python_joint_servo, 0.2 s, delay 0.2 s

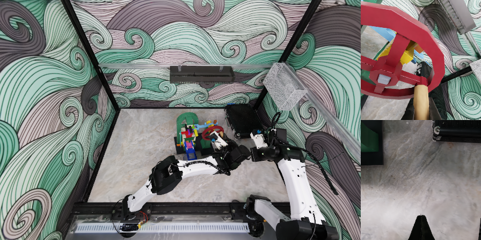R joints -10 59 59 -64 -9 -17, 235 -321 190, 46 6 -88, 14 -99 0, 0. L joints -72 130 107 -5 -67 -75, 326 -180 214, 98 -3 -18, 11 -66 74, 16. Camera -126 57 887, 64 0 -76, 0 -100 0
right.servo_j([-0.179, 1.036, 1.037, -1.122, -0.149, -0.289])
right.gripper.move(0.000)
left.servo_j([-1.250, 2.277, 1.867, -0.081, -1.168, -1.307])
left.gripper.move(0.016)

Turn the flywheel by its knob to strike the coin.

left.servo_j([-1.248, 2.272, 1.855, -0.078, -1.167, -1.300])
left.gripper.move(0.040)
